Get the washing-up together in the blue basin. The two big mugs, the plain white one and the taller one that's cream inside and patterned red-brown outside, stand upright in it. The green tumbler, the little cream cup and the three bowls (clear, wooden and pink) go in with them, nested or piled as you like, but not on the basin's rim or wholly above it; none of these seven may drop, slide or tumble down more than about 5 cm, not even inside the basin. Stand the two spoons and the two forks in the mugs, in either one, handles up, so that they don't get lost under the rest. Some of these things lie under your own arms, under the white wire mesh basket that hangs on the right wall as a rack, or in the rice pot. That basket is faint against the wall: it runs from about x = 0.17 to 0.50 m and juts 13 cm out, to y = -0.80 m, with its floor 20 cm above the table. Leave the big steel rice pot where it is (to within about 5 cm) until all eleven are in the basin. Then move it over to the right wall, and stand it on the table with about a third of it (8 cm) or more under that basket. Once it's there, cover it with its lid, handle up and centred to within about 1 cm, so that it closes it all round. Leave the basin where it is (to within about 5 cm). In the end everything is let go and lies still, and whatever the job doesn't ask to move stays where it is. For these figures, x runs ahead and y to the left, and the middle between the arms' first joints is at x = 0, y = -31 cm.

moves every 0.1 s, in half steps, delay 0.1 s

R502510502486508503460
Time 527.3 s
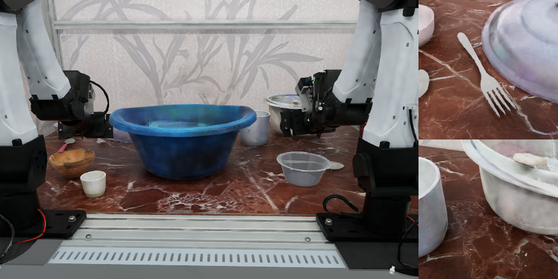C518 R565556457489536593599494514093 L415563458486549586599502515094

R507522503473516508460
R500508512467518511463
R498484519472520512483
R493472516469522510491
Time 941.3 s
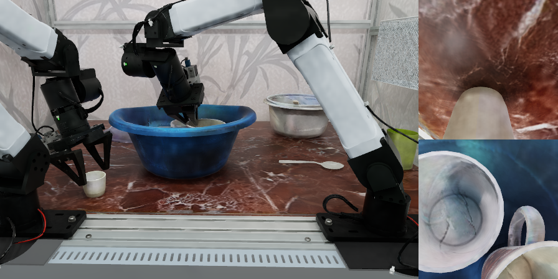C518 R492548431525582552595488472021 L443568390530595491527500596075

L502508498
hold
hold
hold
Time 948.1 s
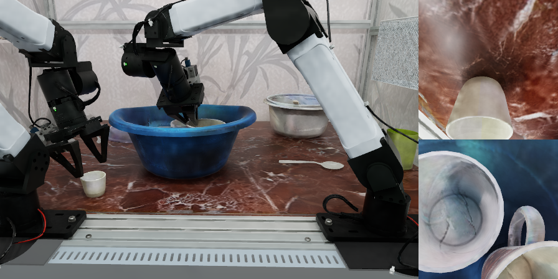C518 R492548431525582552595488472021 L442564390531595492527500596075

L507530494498498500500
L507530494
L505526495
L503520495
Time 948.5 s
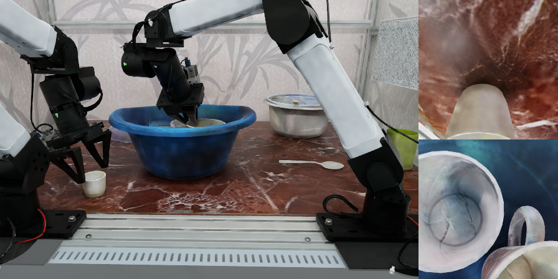C518 R492548431525582552595488472021 L443566390531595492527500596075

L503516495
L503514493
L501514494
L501514494
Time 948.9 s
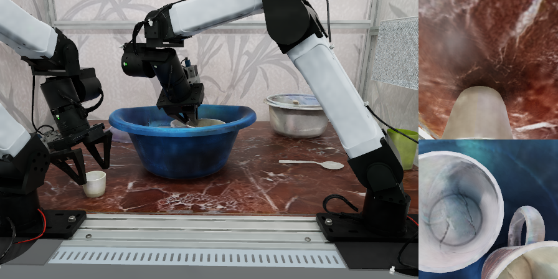C518 R492548431525582552595488472021 L443567390531595492527499596075

L501512494
L502506498
hold
hold
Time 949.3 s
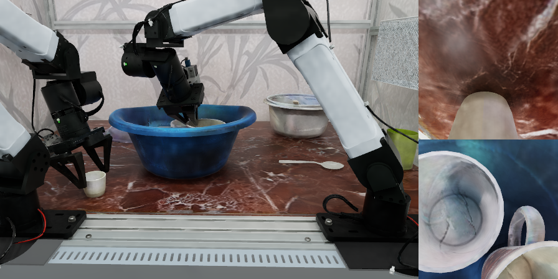C518 R492548431525582552595488472021 L443568390531595491526501597075

hold
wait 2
L491478496496502501500
L484454493496504501500
L482436500
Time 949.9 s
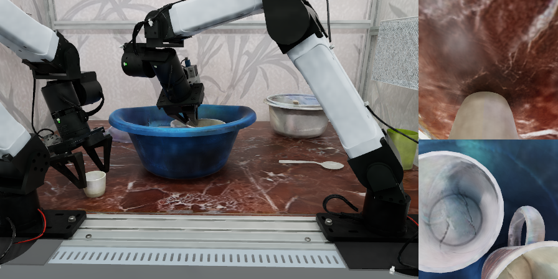C518 R492548431525582552595488472021 L443567389530595490525502597075

L481426508502502500500
L486448501
L490470492
L493486487
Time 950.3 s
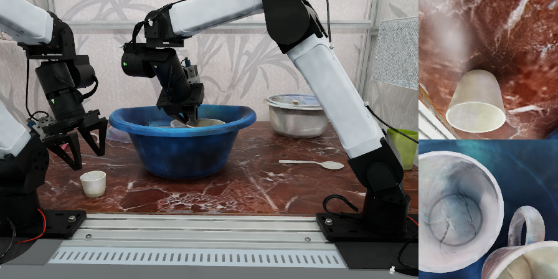C518 R492548431525582552595488472021 L441559391531595491525501597075

L494490493
L498490500
L499492504
L501496504
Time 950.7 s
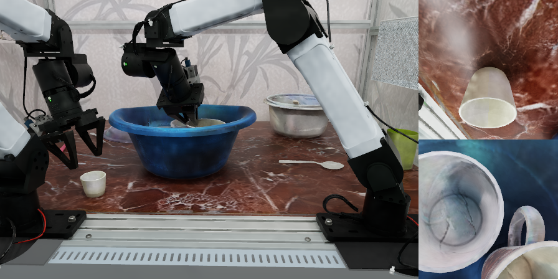C518 R492548431525582552595488472021 L440558390530595490526502596075

hold
hold
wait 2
L507518505
L511532506502498500500
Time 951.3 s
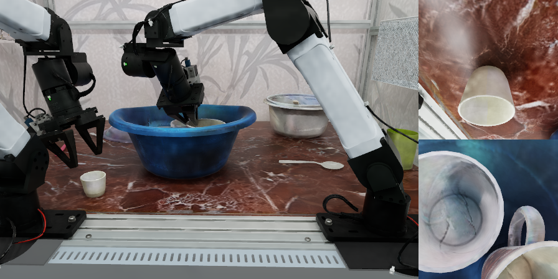C518 R492548431525582552595488472021 L440558390531595490527501596075

L513542505
L511542502
L511536502
L508532500
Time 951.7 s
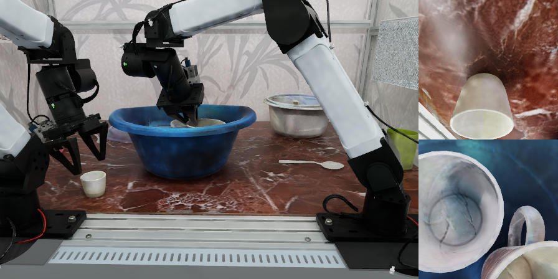C518 R492548431525582552595488472021 L442562391531595492527500596075

L507532496
L507530494
L507528494
L507528493496498501500
